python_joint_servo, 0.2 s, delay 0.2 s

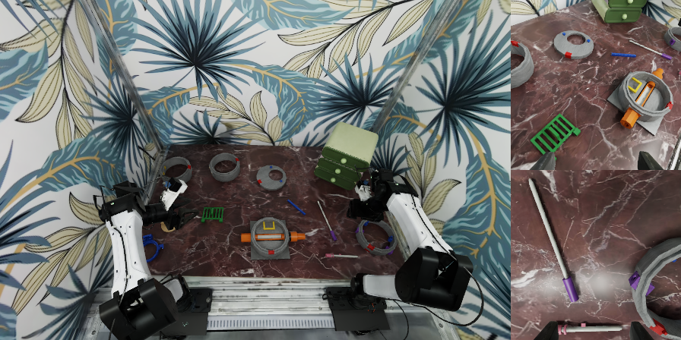R joints -11 78 62 -64 -6 -4, 260 -341 137, 17 7 -98, -11 -99 -9, 51. L joints 28 67 63 -76 58 67, 239 268 251, 45 -72 -52, -77 -61 19, 59. Camera -99 68 890, 61 -2 -79, -1 -100 2
right.servo_j([-0.198, 1.358, 1.085, -1.118, -0.104, -0.076])
right.gripper.move(0.051)
left.servo_j([0.489, 1.172, 1.108, -1.334, 1.015, 1.176])
left.gripper.move(0.059)

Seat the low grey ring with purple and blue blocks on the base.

right.servo_j([-0.255, 1.425, 0.912, -0.811, 0.099, 0.442])
left.servo_j([0.494, 1.174, 1.109, -1.342, 1.042, 1.196])
left.gripper.move(0.060)
